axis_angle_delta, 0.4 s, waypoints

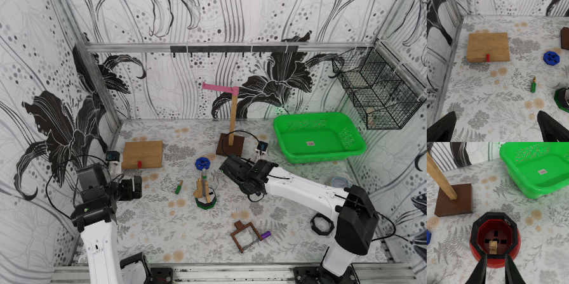R 326 -89 186, 71 -30 -63, -40 -92 -2, 23. L 245 357 240, 74 0 -67, 0 -100 0, 91. Camera -143 68 919, 63 0 -78, -1 -100 0

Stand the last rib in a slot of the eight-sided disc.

right position: 1.5 0.1 -2.2; rotation: -0.25 0.82 0.52 1.0; gripper: 2.3
left position: 0.0 0.0 0.0; rotation: 0.29 0.32 0.90 0.1; gripper: 9.1
